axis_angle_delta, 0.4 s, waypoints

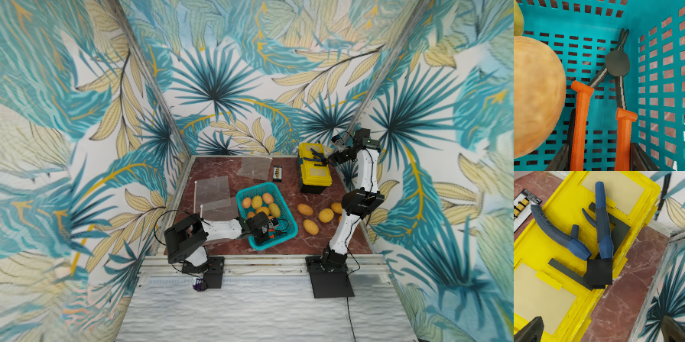R 492 -406 270, 52 14 -84, 45 -88 13, 93. L 136 -9 40, 9 -53 -85, -92 -37 14, 47. Camera -107 58 905, 62 -2 -78, -1 -100 2

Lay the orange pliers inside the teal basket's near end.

right position: 0.0 0.0 0.0; rotation: 0.83 0.47 0.31 0.1
left position: 0.4 0.1 -1.1; rotation: -0.10 -0.93 0.37 1.3; gripper: 0.4
